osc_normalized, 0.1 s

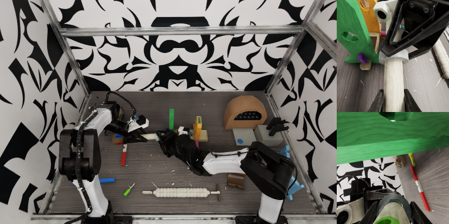R 330 102 150, 69 67 -27, -25 -13 -96, 43. L 333 166 138, -4 -82 -57, -100 2 4, 26. Camera -126 59 882, 63 0 -78, 0 -100 0

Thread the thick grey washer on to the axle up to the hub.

[-0.001, 0.011, 0.001, 0.002, 0.050, -0.008, 0.33, 0.000, 0.000, 0.000, 0.000, 0.000, 0.000, 0.73]
